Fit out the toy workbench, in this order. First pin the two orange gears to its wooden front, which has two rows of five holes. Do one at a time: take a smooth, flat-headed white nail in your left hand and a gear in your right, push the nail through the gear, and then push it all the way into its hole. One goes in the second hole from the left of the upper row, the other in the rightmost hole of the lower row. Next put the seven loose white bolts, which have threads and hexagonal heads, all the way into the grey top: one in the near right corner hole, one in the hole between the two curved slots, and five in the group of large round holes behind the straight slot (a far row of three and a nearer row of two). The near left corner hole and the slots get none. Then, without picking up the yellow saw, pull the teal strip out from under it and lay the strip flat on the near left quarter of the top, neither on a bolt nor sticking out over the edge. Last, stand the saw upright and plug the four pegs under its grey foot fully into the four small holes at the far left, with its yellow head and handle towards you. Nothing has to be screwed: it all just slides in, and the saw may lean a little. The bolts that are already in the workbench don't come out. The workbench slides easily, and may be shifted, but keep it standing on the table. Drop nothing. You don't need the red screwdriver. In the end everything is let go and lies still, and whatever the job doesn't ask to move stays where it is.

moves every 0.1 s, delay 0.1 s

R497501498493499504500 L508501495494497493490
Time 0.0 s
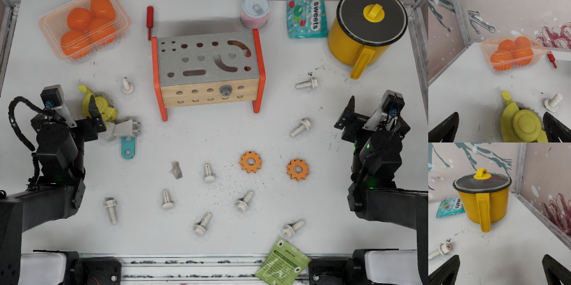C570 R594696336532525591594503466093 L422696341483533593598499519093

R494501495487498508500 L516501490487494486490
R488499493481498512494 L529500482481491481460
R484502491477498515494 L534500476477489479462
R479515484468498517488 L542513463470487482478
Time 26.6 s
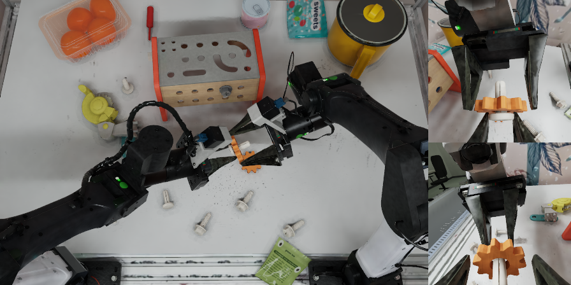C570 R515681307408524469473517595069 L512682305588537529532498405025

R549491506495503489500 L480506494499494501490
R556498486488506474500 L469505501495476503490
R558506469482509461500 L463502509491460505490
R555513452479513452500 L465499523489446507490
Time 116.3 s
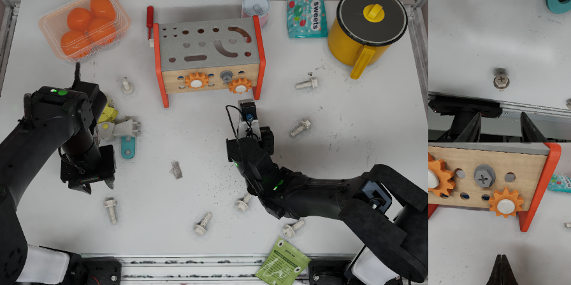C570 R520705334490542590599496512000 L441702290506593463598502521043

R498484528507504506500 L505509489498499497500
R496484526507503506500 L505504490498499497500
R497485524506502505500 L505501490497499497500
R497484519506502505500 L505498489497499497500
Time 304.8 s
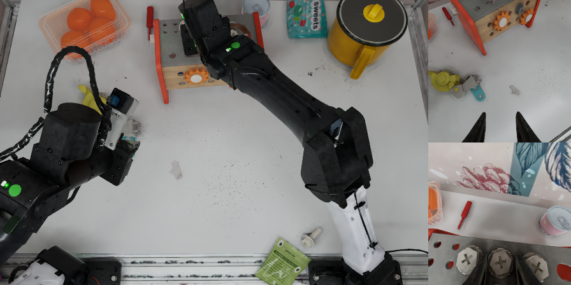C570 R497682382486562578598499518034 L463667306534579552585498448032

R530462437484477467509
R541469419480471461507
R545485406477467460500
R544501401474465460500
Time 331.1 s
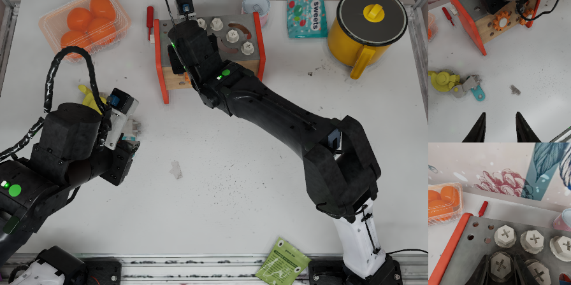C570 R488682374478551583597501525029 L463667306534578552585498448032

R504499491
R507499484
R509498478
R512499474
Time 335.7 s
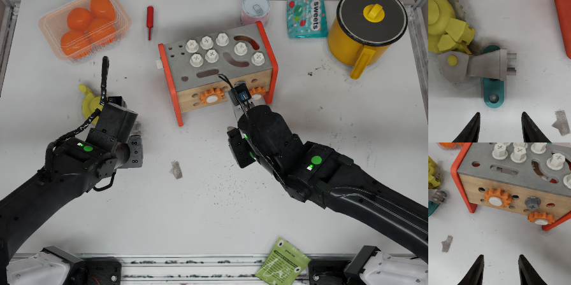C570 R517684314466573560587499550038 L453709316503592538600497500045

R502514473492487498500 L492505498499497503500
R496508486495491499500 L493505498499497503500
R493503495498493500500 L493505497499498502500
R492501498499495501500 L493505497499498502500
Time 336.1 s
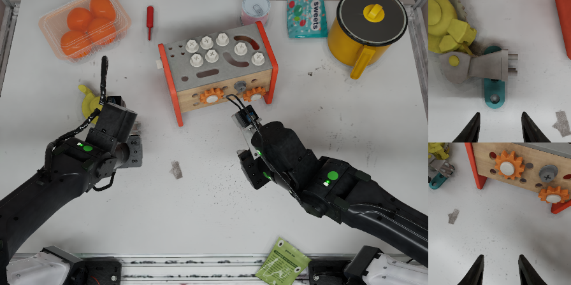C570 R520687308464577552583501556038 L453709317502592539600497501045

R492500499500495501500 L493505497498498502500
R493500500500496501500 L493505497498498503500
R493500500500496501500 L493505497498498503500
R493500500500496501500 L494505497498498502500
R493500501500496501500 L494505497498498502500
R493500501500496501500 L494505497498498502500
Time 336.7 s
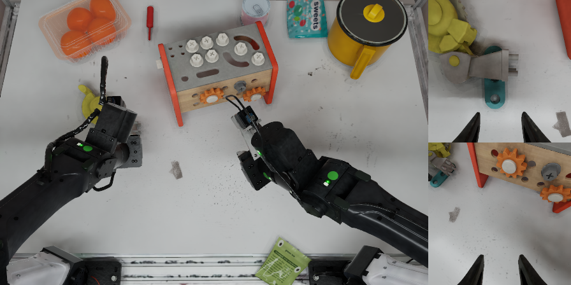C570 R520687307464578552582500557038 L452709317502592539600497501045

R493500501500497501500 L494505497498498503500
R494500502 L494505497498498503500
R494500502 L494504497499498502500
R494500502 L494504497499498502500
R494500502 L494504497499498502500
R494499502 L494504497499498502500
R494499502 L494504498499498502500
R495500502 L494504498499498502500
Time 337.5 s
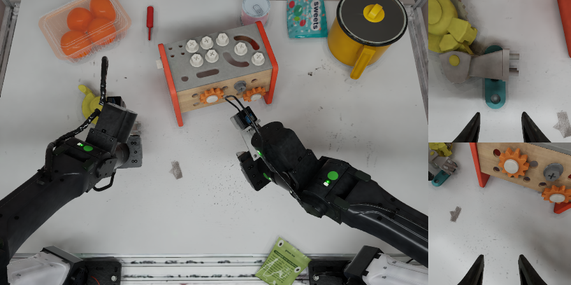C570 R519687307463578551582501558038 L452709316502592538600498501045

R495499502 L495503498
R495499503 L496503498
R495499503 L496503498
R495499503 L496503498
R495499503 L496503498
R495499503 L496503498
R495499503 L497502498
R495499503 L498501499
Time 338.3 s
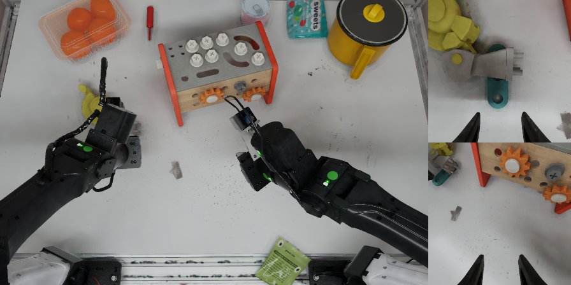C570 R519688307463578550581501558038 L451710316500592538600499502045

R496497503
R496496503
R497495503
R497495503
R497496503
R497495503
R497495503
R497496503 L499511502
R497496503 L498521505
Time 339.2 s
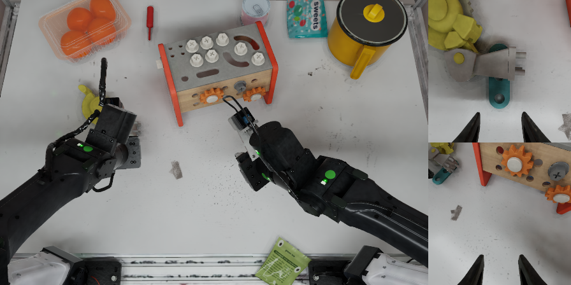C570 R518688307463578550581501559038 L451710316500593538600499503045

R497496503 L499526507500499500500
R498496503 L501525509
R498496503 L504516512504500498500
R498496502 L504510513505501498500
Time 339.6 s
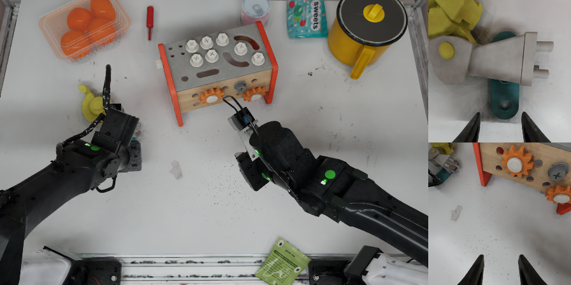C570 R518688307463578550581501559038 L450720316497594534600501505045

R498496502 L504504511504501498500
R498496502 L503500509504501498500
R498496502 L503499506503501499500
R498496502 L502499504
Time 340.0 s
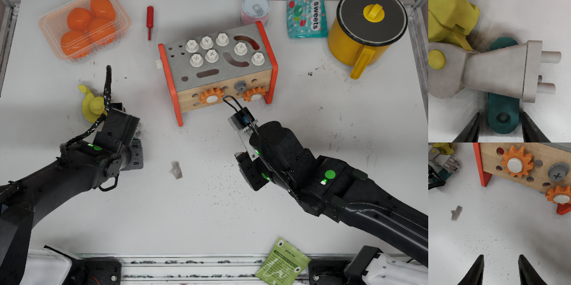C570 R518688307462578550581501559038 L450721318498593536600500505045

R498496502 L502500503
R498496502 L502500502
R498496502 L502500502
R498496502 L502500502
R499497502 L502500502
R499498501 L502500502
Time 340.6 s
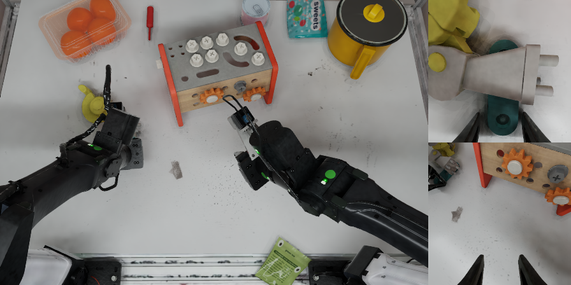C570 R518688307462577550581501559038 L450721318498593537600500505045

L502500501
hold
hold
hold
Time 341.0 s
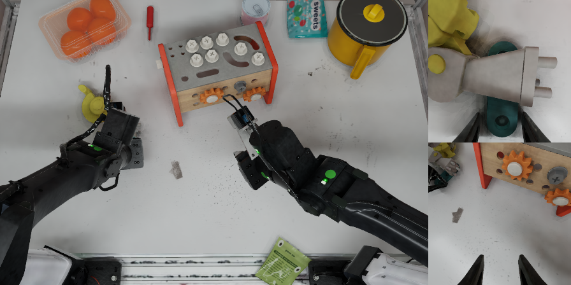C570 R518687307462577551581501559038 L450721319499593537600499505045

hold
L501500500500501500460
L501500500500501500460
L501500500500501500469
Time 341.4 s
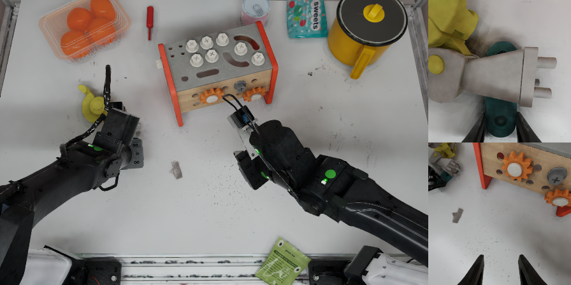C570 R518687308462577551581501559038 L450721319499593538600499505033

L501500500500501500469
L500500500500501500469
hold
hold
L501500495
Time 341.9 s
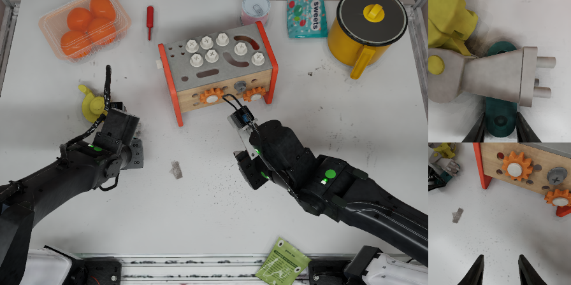C570 R518687308462577551581501559038 L450721319499593538600500504033

L502500489
L502499481
L501499474
L501499470
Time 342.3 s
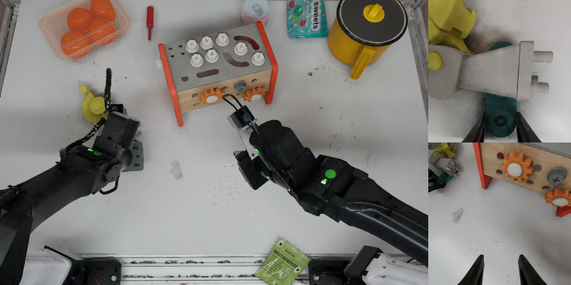C570 R518687308462577551581501559038 L451721316499592540600500502033

L500499469498498499490
L500498470498497499490
L499498470498497500490
L498498479498497500490
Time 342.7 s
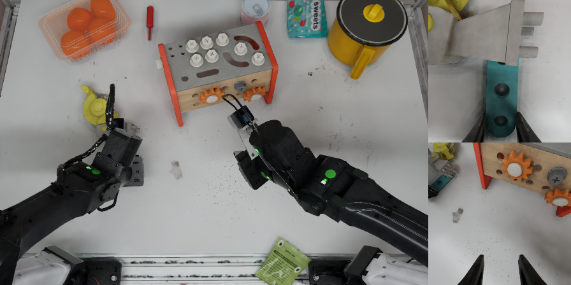C570 R518687308462577551581501559038 L451721307500592539600499501033

L497499488499496500490
L497498495499496500490
L497498497499497500490
L498498497
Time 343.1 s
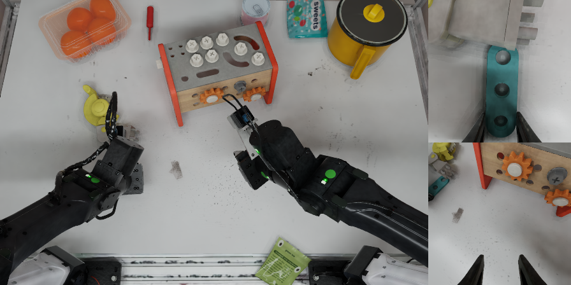C570 R518687308462577551581501559038 L451721305500593538600499502033

L498498497
L498498498
L498498498
L498498498
L498498497
L498498497
L499498498
L499498498
L499498498
L498498498
L499484493
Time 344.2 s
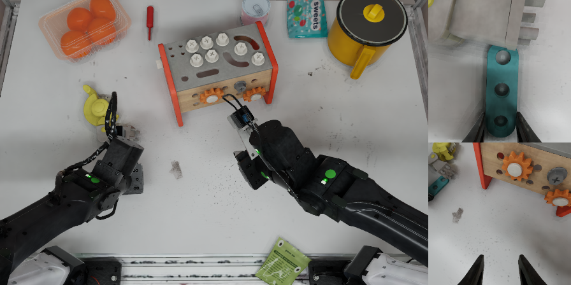C570 R518687308462577551581501559038 L451721305500593538600499503033

L499470489
L501451481498513501490
L502439477495526502490
L510435488492543504490
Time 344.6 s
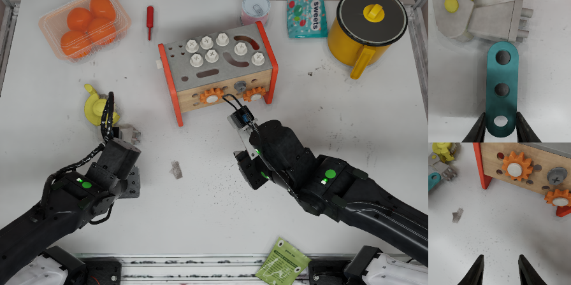C570 R518687308462577551581501559038 L451709301503592539600499496033

L518439498488554505490
L528444517488561505490
L536446527491566502490
L543451536495566498490
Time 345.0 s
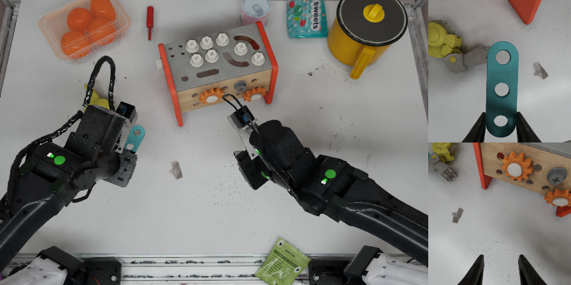C570 R518687308462577551581501559038 L457689308513595527586503449033

L546450541499564494490
L547455546501557492490
L548460548502551492490
L545469546501537493490
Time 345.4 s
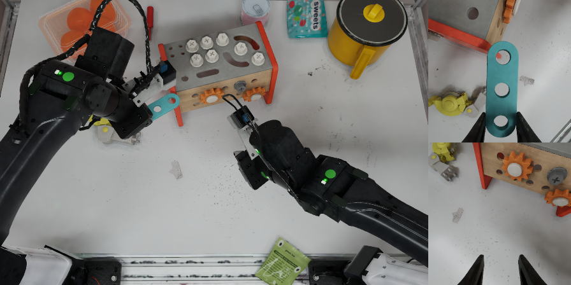C570 R518687308462577551581501559038 L471673328529594518547502412033

L542476544499526494490
L537490538497516495490
L534500535496511496490
L524514516494508497490
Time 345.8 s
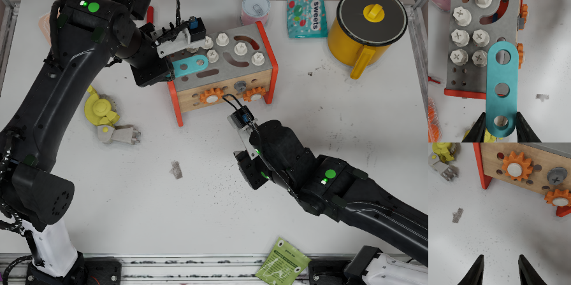C570 R518687308462577551581501559038 L482668346534593516531505405033

L516520503494506497490
L509515492495504497490
L508506494497504495490
L510496497500503494490
